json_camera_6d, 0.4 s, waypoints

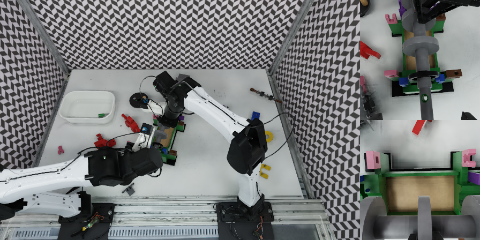R -57 9 832, -31 42 86, 25 -83 50, 10. L -107 105 724, 22 -20 95, 94 29 -16, 66. Camera 880, 1 -52 -85
{"right": {"position": [-0.057, 0.009, 0.832], "rotation": [-0.918, -0.367, -0.149, 0.252, -0.831, 0.496], "gripper": 0.010}, "left": {"position": [-0.107, 0.105, 0.724], "rotation": [0.245, -0.935, -0.255, 0.944, 0.290, -0.156], "gripper": 0.066}}

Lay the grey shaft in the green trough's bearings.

{"right": {"position": [-0.060, 0.009, 0.834], "rotation": [-0.912, -0.378, -0.159, 0.258, -0.829, 0.496], "gripper": 0.000}, "left": {"position": [-0.107, 0.105, 0.723], "rotation": [0.241, -0.938, -0.251, 0.944, 0.287, -0.164], "gripper": 0.066}}
